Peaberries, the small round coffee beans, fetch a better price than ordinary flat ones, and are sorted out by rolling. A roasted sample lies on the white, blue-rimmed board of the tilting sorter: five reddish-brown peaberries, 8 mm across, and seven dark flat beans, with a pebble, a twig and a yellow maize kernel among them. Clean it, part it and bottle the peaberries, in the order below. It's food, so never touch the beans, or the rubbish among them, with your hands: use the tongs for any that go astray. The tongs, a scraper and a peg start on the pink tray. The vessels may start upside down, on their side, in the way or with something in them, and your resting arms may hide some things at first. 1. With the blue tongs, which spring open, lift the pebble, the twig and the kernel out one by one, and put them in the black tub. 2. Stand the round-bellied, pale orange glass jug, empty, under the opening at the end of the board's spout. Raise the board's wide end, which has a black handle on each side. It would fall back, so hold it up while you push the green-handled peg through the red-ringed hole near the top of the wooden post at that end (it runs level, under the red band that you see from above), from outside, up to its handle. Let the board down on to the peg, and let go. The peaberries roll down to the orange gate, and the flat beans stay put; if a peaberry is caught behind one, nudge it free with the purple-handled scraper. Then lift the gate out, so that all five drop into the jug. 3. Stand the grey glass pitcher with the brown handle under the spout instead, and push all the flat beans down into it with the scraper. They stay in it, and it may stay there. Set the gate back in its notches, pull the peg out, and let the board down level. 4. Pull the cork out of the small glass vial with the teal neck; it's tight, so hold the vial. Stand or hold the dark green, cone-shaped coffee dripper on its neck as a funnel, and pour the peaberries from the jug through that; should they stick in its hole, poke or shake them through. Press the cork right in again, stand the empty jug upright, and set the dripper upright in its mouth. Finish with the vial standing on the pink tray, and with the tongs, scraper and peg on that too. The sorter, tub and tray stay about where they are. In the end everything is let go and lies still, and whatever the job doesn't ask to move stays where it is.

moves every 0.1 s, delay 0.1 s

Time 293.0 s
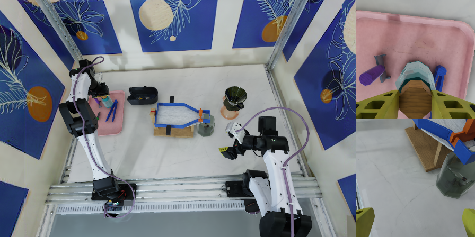C559 R533693336426557535543500590085 L380712417497595530598498518027

L491502506505498504490
L491502505504498504490
L491502505503498504490
L491502504503498504490
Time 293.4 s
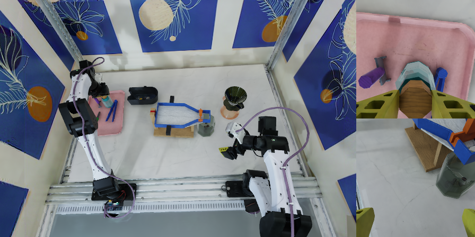C559 R533693336426557535543500590085 L380712417496595532598498518027

L492502503503498504490
L492502503503498504490
L492502503502498503490
L492502503502498503490
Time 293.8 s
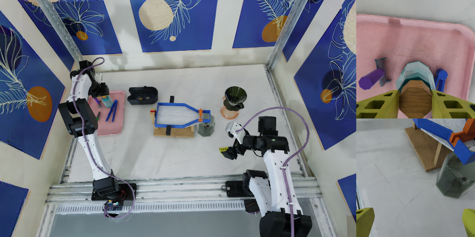C559 R533693336426557535543500590085 L380713417496594533598498518027

L492502502502498503490
L493502502501498503490
L494501500500498503490
L494501499500498503490
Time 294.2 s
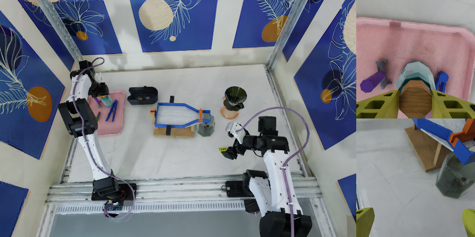C559 R533693336426557536543500590085 L379713418495594534598499518027

L495501499
L496501499
L496501498
L497501498
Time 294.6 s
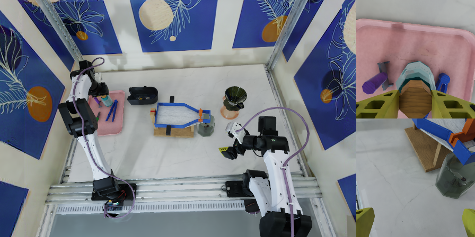C559 R533693336426557536543500590085 L379713419494594535598499519027

L497501498
L497502498499499501525
L497502497499499501525
L498500498499499501517
L501497501
